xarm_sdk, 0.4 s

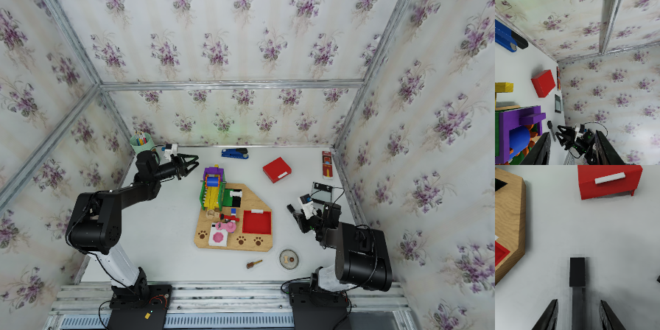R 304 -287 42, 71 38 -59, 46 -89 -2, 38. L 448 149 228, 51 -86 -9, -11 -16 98, 42. Camera -127 -60 887, 64 -1 -77, -1 -100 0
right.set_servo_cartesian([304.0, -286.7, 42.5, -177.8, -53.8, 25.5])
right.set_gripper_position(366)
left.set_servo_cartesian([448.1, 148.7, 227.6, 95.0, -10.2, 29.9])
left.set_gripper_position(407)

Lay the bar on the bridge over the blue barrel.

right.set_servo_cartesian([300.9, -286.6, 42.3, -178.9, -54.1, 26.6])
right.set_gripper_position(368)
left.set_servo_cartesian([406.4, 152.1, 257.0, 87.9, -15.4, 21.6])
left.set_gripper_position(403)
